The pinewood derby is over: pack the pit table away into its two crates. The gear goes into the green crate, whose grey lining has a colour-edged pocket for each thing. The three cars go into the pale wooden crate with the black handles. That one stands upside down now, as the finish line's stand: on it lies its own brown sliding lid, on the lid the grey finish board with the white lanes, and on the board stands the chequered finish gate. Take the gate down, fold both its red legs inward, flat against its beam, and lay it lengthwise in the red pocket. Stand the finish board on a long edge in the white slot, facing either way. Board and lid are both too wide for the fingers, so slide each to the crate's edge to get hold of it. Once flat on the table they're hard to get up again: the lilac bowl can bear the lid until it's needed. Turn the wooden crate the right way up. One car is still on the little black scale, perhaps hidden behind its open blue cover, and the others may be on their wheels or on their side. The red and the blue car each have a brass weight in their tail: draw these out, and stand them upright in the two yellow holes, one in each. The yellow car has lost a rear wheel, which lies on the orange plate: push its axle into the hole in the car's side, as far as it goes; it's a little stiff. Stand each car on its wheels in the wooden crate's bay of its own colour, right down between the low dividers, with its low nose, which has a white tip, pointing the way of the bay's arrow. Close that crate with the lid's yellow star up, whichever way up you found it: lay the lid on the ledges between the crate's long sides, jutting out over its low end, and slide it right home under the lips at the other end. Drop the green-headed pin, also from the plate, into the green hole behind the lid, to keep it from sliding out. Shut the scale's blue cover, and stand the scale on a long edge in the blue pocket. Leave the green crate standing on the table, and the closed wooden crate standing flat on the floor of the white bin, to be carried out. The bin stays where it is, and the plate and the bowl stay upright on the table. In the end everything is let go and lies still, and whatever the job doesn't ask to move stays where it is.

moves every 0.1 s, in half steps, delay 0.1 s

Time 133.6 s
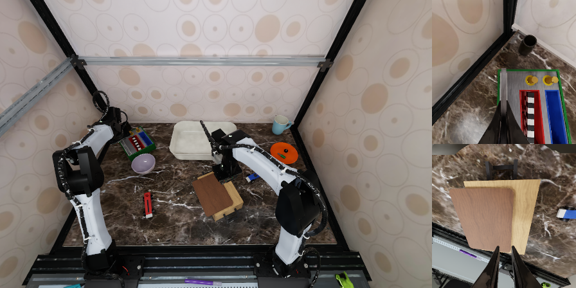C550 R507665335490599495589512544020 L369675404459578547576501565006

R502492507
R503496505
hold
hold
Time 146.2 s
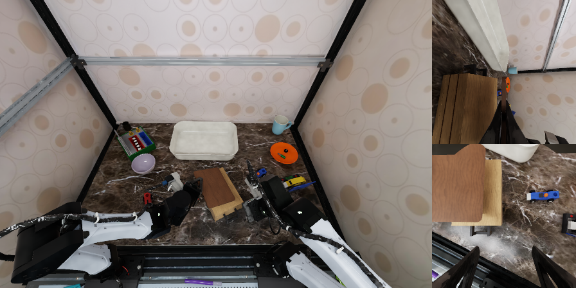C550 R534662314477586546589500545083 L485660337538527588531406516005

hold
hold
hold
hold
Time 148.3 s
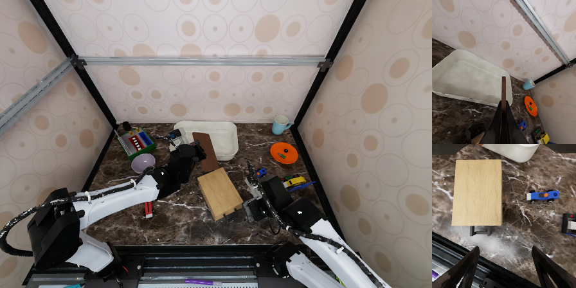C550 R534662314477586546589500545083 L480634367517524596585447498005

L466488540507498562496
L462490537507498562496
L462494533505498562496
L460498532505498564496
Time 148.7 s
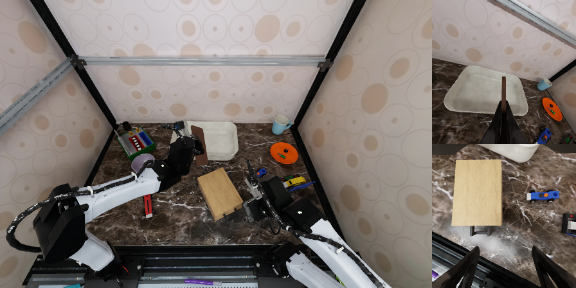C550 R534662314477586546589500545083 L477632373511524597595468497005

L458498530503496563496
L458498530503496561496
L457500527503496561496
L457502527503496561496
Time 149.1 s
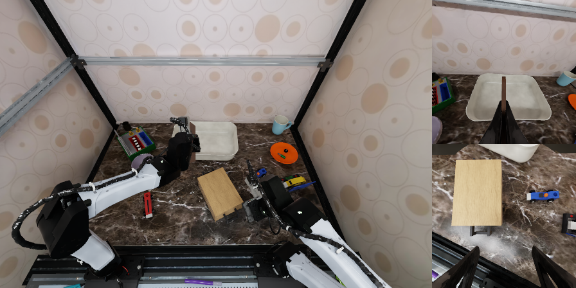C550 R534662314477586546589500545083 L472632377503524597600496498005

L456504525501496561496
L456502523502496559496
L455500520502496559496
L453500520502496557496
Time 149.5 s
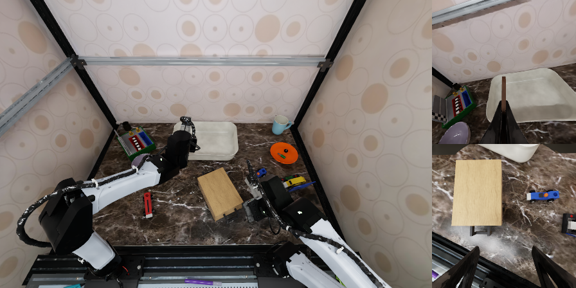C550 R534662314477586546589500545083 L466634380495524597597524499005

L451508517500496558496
L450516515498496558496
L447528510496494559496
L445540505493494560496
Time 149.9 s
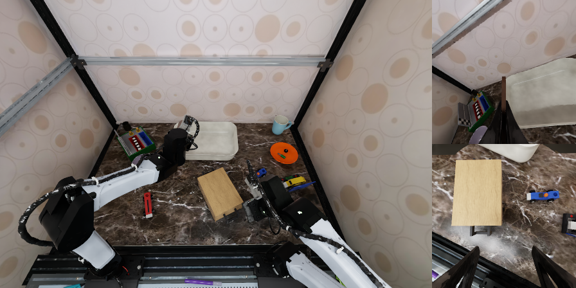C550 R534662314477586546589500545083 L460634383488521597588548500005

L442548500491494560496
L440548498489494559496
L439548495490494557496
L440546493490494557496
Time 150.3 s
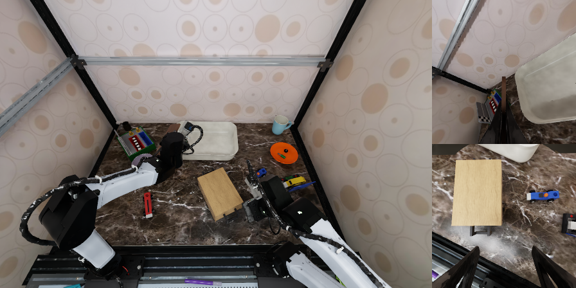C550 R534662314477586546589500545083 L453640383480521596571571499005

R482516482 L443548490491494552496
R464534465 L445548488491494547496
R458544457 L449544488492496541496
R461544462502512501500 L449546483493496540496
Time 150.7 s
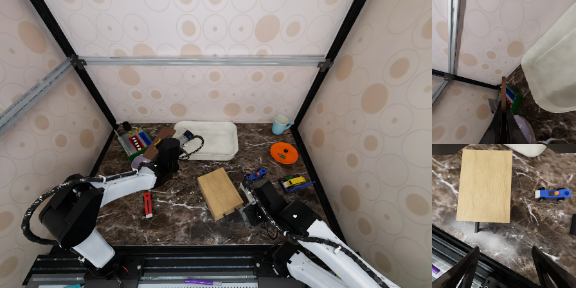C550 R530666309476587542586500550083 L445647381473521594551586496005

R461538470505518504500 L446552478491496539496
R463534475507520504500 L448552479491496537496
R468546495507520504500 L445558476491494539496
R469560514507522504500 L441560473490494541496
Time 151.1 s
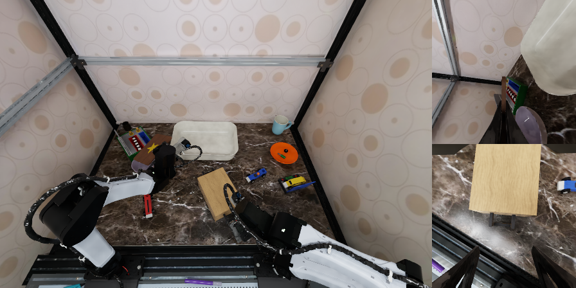C550 R521675299475588540585500553083 L438656378468520593533594491005

R475552522507518504500 L447550474492494535496
R481526524509514507500 L451548476493494531496
R483498522510510509500 L456542479496496528496
R488488520510508509500 L459542478497496526496
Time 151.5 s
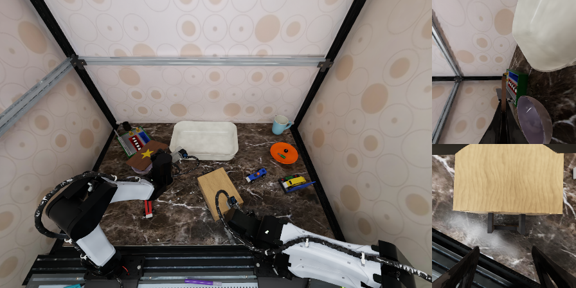C550 R520683300479589540588499548083 L432664375464520591518597486005

R498492514507508504500 L460538480496496522496
R501494513508506502500 L471530485500496515496
R503494511506506500500 L480522490502498509496
R504496509506504500500 L484524491
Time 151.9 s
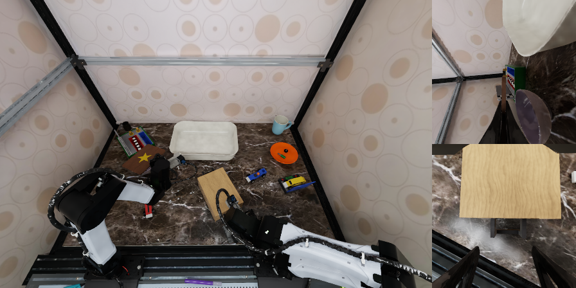C550 R518682301477588543589500546083 L429670373461518590508598484005

R503498505 L484524489
L484524489
L484524489
L484524491
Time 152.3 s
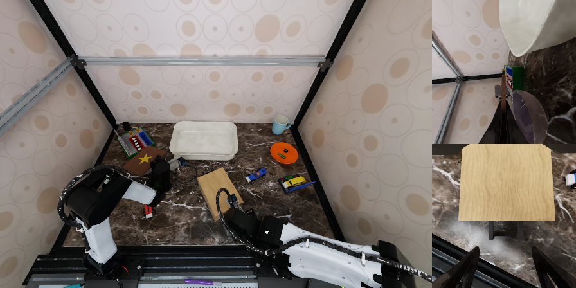C550 R519682302478586545589499545083 L428673373461517590507598484005

L484522489
L484516489
L484512489
L484510489
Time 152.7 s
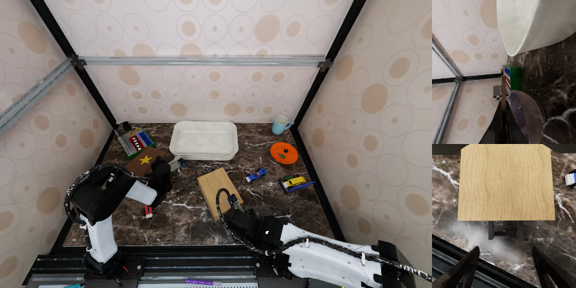C550 R519682302478586545589499545083 L428675373461517590507599485005

L484510489
L484512489
L484514489
L488512492
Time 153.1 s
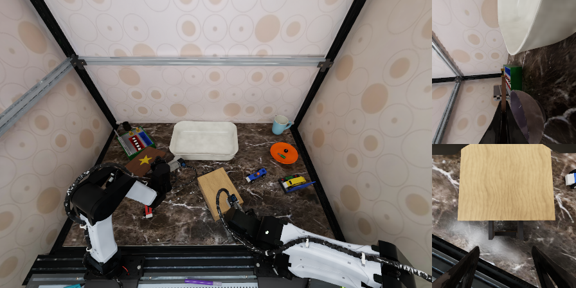C550 R519682302478586545589499545083 L428675373461517590507599485005

L495506496
hold
hold
hold
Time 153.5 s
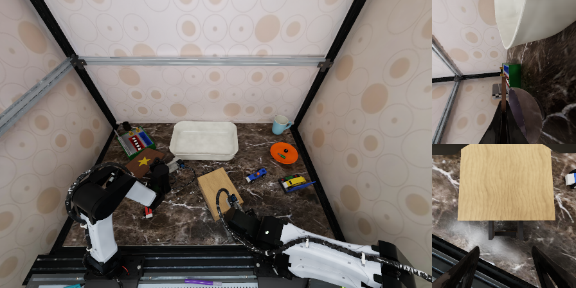C550 R519682302478586545589499545083 L426676372460517590507599484005

hold
hold
R495516511 L500506500
R492534521 L500512500
R485548529 L500518500
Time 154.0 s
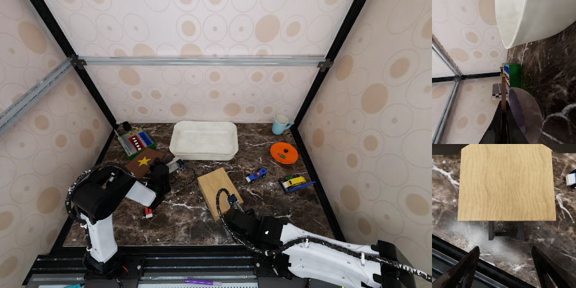C550 R519683303478586546590499545083 L426676372460517590507599484005

R480550534 L502522501
R475532528498496506500 L502514501
R473514521501494511500 L502504501
R473498513501494511500
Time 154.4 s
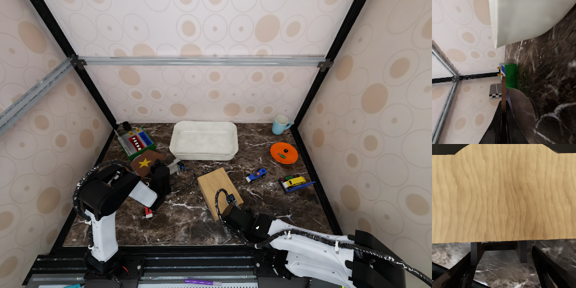C550 R519691307482588544590497543083 L426680372460518590506598483005

R481500507500496506500
R491502504 L502498501500500500514
R493502502 L502500501500500500508
R494500500 L502500501500500500506
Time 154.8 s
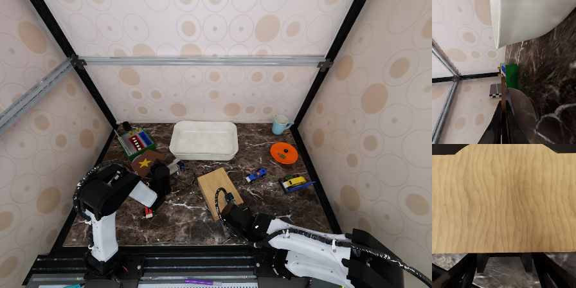C550 R517691308479587545590499544083 L426679372460517590506599484010

R496502501
R496500501
hold
hold
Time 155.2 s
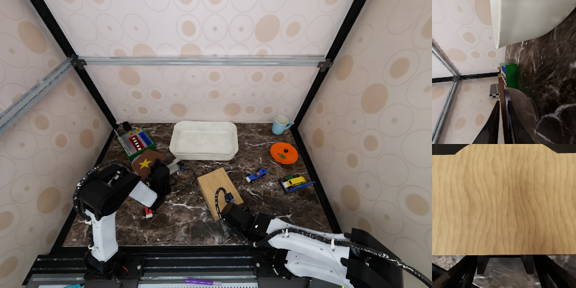C550 R516691308478587545590499544083 L426679372460517590506599484013

R498498501
R498498501
R498498501 L500506500500500500507
L500512500500500500507
